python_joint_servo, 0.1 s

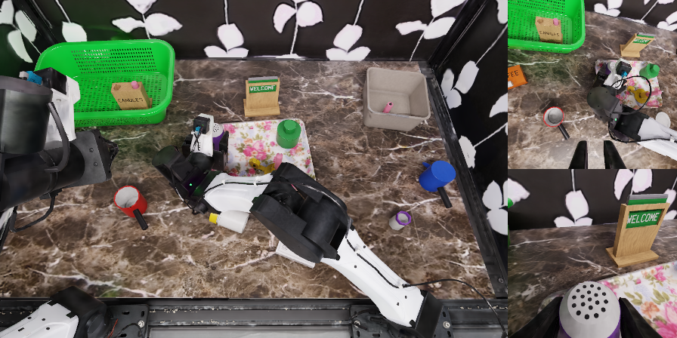R joints 58 148 101 14 68 31, 437 89 53, 95 -24 -21, -24 -97 0, 51. L joints -29 57 76 -68 -9 -30, 238 219 307, 64 -16 -75, 4 -97 24, 16. Camera -3 -2 719, 45 -1 -89, 0 -100 1
right.servo_j([1.012, 2.589, 1.759, 0.249, 1.188, 0.544])
right.gripper.move(0.051)
left.servo_j([-0.507, 0.991, 1.332, -1.181, -0.157, -0.516])
left.gripper.move(0.016)

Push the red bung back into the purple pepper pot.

right.servo_j([1.018, 2.593, 1.753, 0.271, 1.227, 0.545])
right.gripper.move(0.040)
